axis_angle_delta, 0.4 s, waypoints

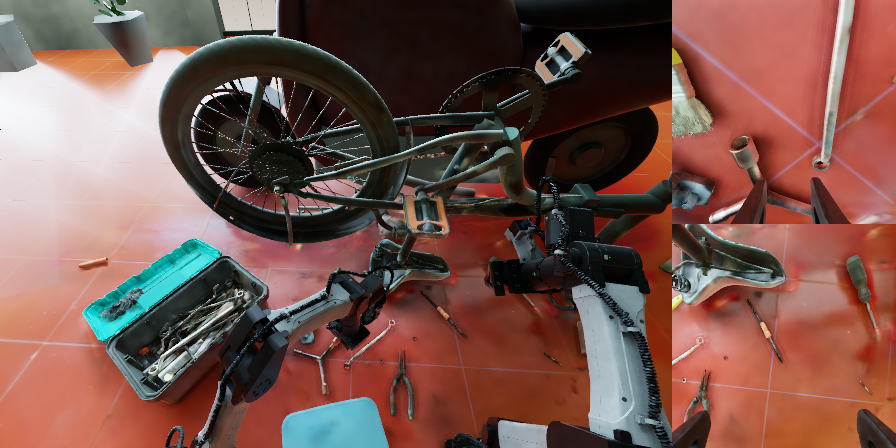R 277 -355 317, 48 0 -88, 2 -100 1, 94. L 262 3 61, -3 2 -100, -79 -61 1, 29. Camera -79 33 887, 69 -1 -72, -4 -100 -2

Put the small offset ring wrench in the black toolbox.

right position: 0.0 0.0 0.0
left position: 0.2 -5.6 -0.9; rotation: -0.39 -0.77 0.50 1.8; gripper: 3.0
